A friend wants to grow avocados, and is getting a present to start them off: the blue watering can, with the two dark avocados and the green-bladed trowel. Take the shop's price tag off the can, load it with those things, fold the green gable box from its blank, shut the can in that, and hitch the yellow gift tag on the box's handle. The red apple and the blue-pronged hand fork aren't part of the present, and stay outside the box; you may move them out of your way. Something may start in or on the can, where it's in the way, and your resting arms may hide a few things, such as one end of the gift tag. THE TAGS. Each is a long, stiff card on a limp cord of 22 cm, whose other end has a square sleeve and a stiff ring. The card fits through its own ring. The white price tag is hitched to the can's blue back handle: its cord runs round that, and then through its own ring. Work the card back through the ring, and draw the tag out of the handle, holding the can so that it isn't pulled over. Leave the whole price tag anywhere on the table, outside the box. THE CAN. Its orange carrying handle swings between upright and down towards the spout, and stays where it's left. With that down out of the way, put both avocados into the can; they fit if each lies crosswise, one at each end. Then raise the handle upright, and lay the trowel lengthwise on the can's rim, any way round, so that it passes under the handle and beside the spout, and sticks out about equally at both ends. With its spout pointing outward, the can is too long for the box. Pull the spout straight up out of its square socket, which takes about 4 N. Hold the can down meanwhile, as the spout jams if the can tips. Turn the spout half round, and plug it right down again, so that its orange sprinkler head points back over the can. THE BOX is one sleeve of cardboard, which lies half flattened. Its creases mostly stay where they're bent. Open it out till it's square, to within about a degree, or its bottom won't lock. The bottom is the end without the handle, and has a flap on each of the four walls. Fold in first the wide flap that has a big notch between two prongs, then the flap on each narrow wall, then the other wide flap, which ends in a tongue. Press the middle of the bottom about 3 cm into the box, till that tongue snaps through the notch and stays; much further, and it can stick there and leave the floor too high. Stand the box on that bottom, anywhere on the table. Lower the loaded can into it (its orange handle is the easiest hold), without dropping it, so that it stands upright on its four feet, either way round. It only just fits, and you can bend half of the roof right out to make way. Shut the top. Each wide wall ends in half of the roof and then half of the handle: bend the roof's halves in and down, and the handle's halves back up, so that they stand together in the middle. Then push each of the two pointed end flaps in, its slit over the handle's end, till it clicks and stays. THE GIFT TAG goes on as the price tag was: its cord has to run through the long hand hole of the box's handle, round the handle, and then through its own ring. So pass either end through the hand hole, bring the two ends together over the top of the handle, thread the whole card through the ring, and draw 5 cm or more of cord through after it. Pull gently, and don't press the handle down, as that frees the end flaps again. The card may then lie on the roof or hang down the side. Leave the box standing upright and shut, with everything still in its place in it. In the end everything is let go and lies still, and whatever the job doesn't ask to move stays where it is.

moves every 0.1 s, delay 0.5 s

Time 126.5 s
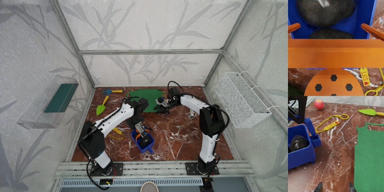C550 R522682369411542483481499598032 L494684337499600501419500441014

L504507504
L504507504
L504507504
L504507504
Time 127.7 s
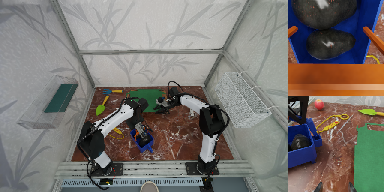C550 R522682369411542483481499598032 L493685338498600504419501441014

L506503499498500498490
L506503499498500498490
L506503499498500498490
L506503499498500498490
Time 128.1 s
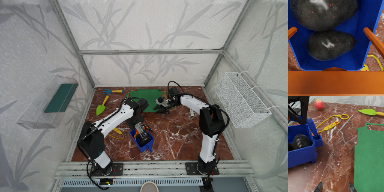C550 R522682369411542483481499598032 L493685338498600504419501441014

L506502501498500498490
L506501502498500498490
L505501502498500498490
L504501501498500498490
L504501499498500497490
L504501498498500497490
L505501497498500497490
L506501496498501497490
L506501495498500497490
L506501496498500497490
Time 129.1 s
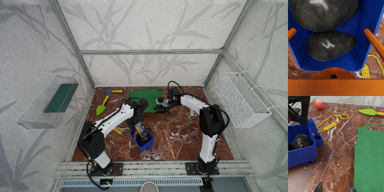C550 R522682369411543483481499598032 L493686338498600504420501441014

L507501496498500497490
L508501497498500497490
L508501498498500497490
L508501499498500497490
L508501499498500497490
L508501500498500497490
L507501501498500497490
L506501501498500497490
L505501500498500497490
L505501500498500497490
L506502499498500497490
L507503497498501497490
L507503498498500497490
L506503498498500497490
L506503498498500497490
L506503498498500497490
L506503498498500497490
L506503498498500497490
L506503498498500497490
L506503498498500497490
L506503498498500497490
L506503498498500497490
L506503498498500497490
L506503498498500497490
L506503498498500497490
L506503498498500497490
L506503498498500497490
L506502501498500497490
L506501503498500497490
L505501502498500497490
L504501501498500497490
L504500498498501497490
L503500497498501497490
L504500495498501497490
L505500494498501497490
L506500493498501497490
L507500493498500497490
L508500494498500497490
L510500495498500497490
L510500497498500497490
L511500498498501497490
L510500500498501497490
L509500501498501497490
L507500502498501497490
L506500502498500497490
L504500501498500497490
L504500500498501497490
L506502498498501497490
L508503497498501497490
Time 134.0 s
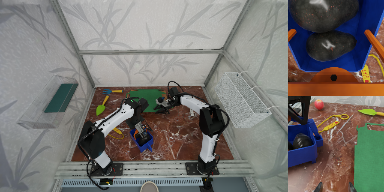C550 R522682369411543483481499598032 L493686338497600504420500441014

L508503497498501497490
L506503497498500497490
L506503498498500497490
L506503498498500497490
L506503498498500497490
L506503498498500497490
L506503498498500497490
L506503498498500497490
L506503498498500497490
L506503498498500497490
L506503498498500497490
L506503498498500497490
L506503498498500497490
L506503498498500497490
L506503498498500497490
L504504499498500497490
L502506500498500497490
L500509500498500497490
L500511500498501497490
L501514499496501497490
L502515496494502497490
L504513493494502497490
L504515491492502497490
L504518489491501498490
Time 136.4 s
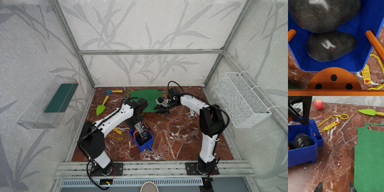C550 R522682369411543483481499598032 L492686339498600505420501440014

L504517488491501498490
L504520486489501498490
L503522485488501498490
L504522484488501499490
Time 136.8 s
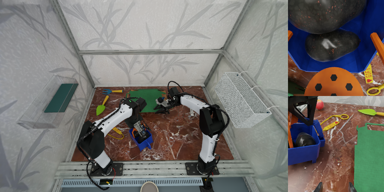C550 R522682369411543483481499598032 L491688341498600507420503440014

L503519484489501499490
L502519483488501500490
L502519482488501500490
L502520482488501500490
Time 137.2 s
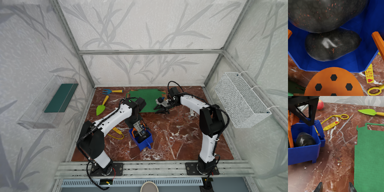C550 R522682369411543483481499598032 L491688342499600507420504440014

L502520482488501500490
L502520482488501500490
L502519483488501500490
L502520483488501500490
L502519482488501500490
L502519482488501500490
L502519483488501500490
L502519483488501500490
L502519483488501500490
L502519482488501500490
L502519483488501500490
L502520483488501500490
L502519483488501500490
L500500500500500500490
hold
hold
hold
hold
hold
L500500500
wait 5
L501499499499500500490
L502497499497501500490
L503496498496501500490
L504494498495501500490
L505493497496501499490
L505492495497501499490
L505491493
L505490492
L505489492
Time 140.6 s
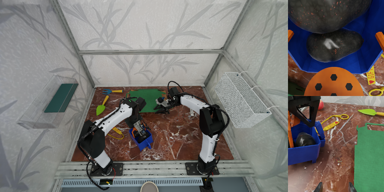C550 R522682369411543483481499598032 L491688342500600506420503440014

L505488492
L504488492
L503488493
L502487494
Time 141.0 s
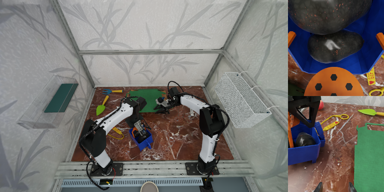C550 R522682369411543483481499598032 L492688342500600505419502441014

L499486497
L500484496
L500483495
L499483496
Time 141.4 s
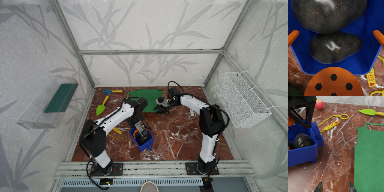C550 R522682369411543483481499598032 L494688340501600502419502442014

L498485496
L498486497
L498486497
L498486497
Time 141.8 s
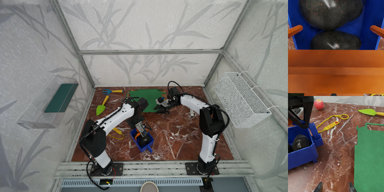C550 R522682369411543483481499598032 L495687339501600502419502442014

L498486497
L498486497
L498487497
L497491498
L497494500
L498495501
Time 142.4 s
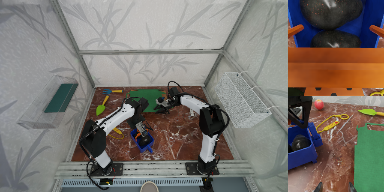C550 R522682369411543483481499598032 L495687339501600502419502441014

L499495502
L499495502
L499495502
L499495502
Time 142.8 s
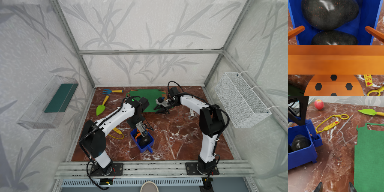C550 R522682369411543483481499598032 L495685338500600501419501441014

L499495503
L499495503
L499496503
L499497502
L499497502
L499497502
L499497502
L499497502
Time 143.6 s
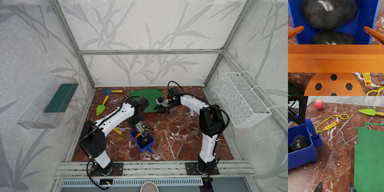C550 R522682369411543483481499598032 L495684338500600501419501441014

L499498502
L499499502
L499500502
L499500502
L500500502
L500500502
L500500502
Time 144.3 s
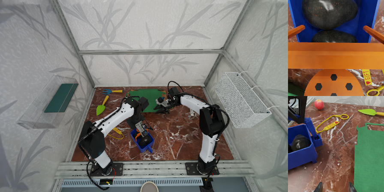C550 R522682369411543483481499598032 L495684338501600502419502441014

L500500502
L500500502
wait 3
L500500502498500499490
L500500503497500498490
L500500504495501497490
L499503502493502497490
L500505501491502497490
L501507500490503497490
L501509499491503497490
L501510497493503498490
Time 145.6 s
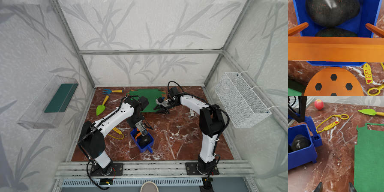C550 R522682369411543483481499598033 L495682339502600504419504441014

L501509496494503499490
L501509495495502499490
L501509496495502500490
L501509496495502500490
